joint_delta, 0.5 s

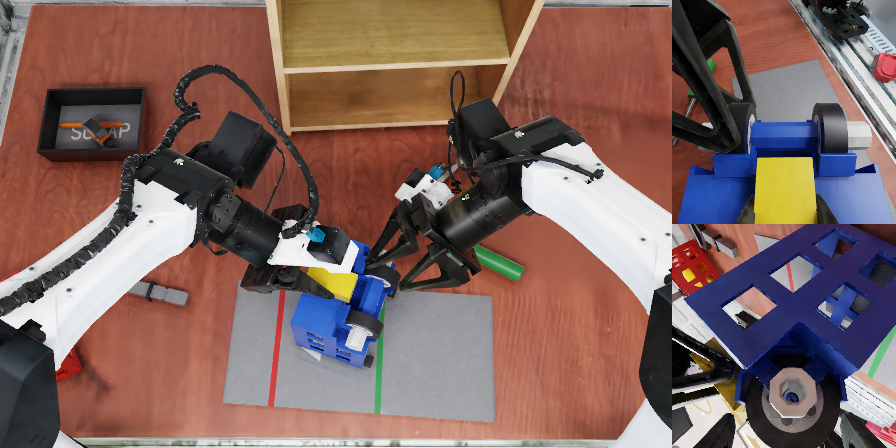R joints 23 107 78 -64 -54 26, 249 -48 141, -36 73 -58, -24 -67 -70, 63. L joints -28 99 70 -50 51 77, 238 28 146, -27 -74 -62, -94 34 0, 30. Camera 22 22 855, 37 0 -93, 0 -100 0

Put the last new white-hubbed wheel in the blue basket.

R436460558369552454501 L500500500500500500470
